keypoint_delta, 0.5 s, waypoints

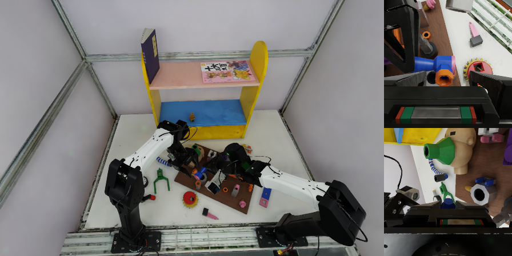R 56 727 383, -75 58 32, 53 81 -25, 25. L -7 706 356, 49 82 -30, -62 8 -78, 55. Camera 877, -1 76 65, 100 2 0

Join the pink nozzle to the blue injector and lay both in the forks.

R500500500506509497494490503 L502506505504499503498500497
